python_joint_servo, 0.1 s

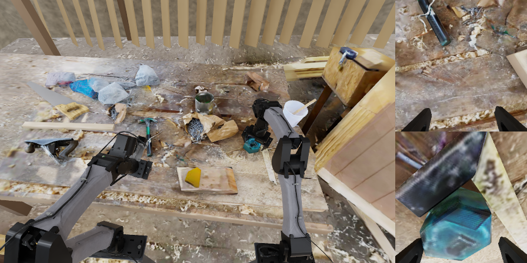R joints 7 147 137 -83 0 38, 478 -252 47, -6 0 -100, -52 -85 3, 91. L joints -11 64 47 -43 2 2, 269 258 136, 46 -11 -88, -23 -97 0, 78. Camera -104 24 852, 62 1 -78, 5 -100 2
right.servo_j([0.114, 2.562, 2.396, -1.446, 0.002, 0.659])
right.gripper.move(0.091)
left.servo_j([-0.188, 1.123, 0.812, -0.754, 0.036, 0.038])
left.gripper.move(0.078)

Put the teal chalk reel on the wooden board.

right.servo_j([0.114, 2.551, 2.338, -1.363, 0.002, 0.658])
right.gripper.move(0.092)
left.gripper.move(0.079)
